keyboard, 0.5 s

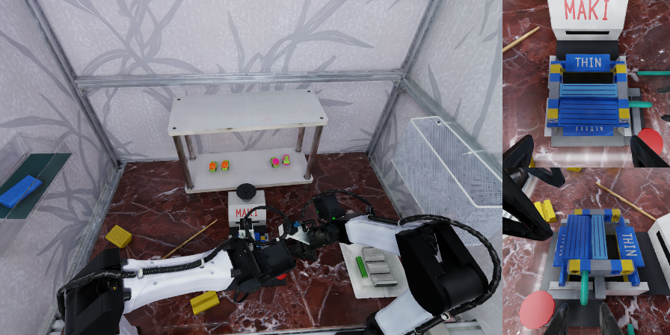R 94 736 369, -84 55 -5, -5 1 100, 25. L -12 698 322, -3 80 60, 100 -1 7, 85. Camera 828, 0 72 70, 100 0 0

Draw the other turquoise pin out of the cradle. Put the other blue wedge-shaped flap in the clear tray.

R> r1 w1 L> d4 f4 s2 e1 x1
